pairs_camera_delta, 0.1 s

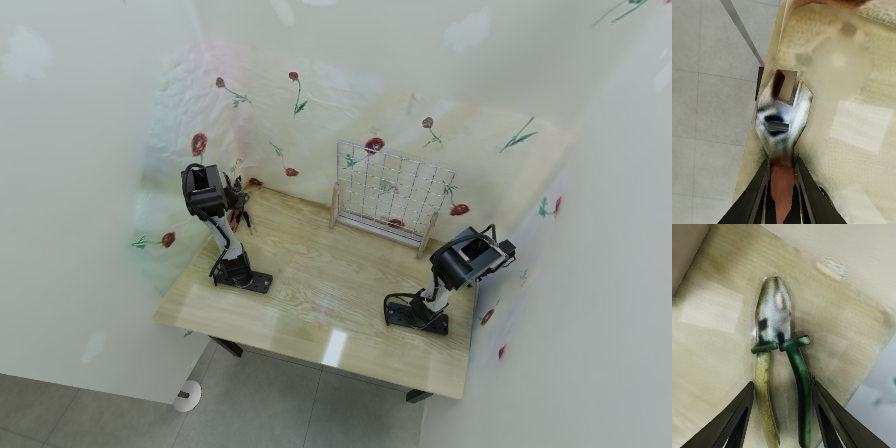R 448 174 1072, -6 27 96, 99 -14 10, 56. L -415 -71 1251, 3 29 96, 100 5 -5, 26. Camera 989, 0 -58 -81

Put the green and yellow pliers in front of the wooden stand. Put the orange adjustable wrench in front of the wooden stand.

R: position x=-3 y=-21 z=-35 rotation rx=-1.2 ry=-0.6 rz=+0.4 grip=-41 | L: position x=+0 y=-25 z=-36 rotation rx=-0.8 ry=-0.1 rz=-0.2 grip=-26
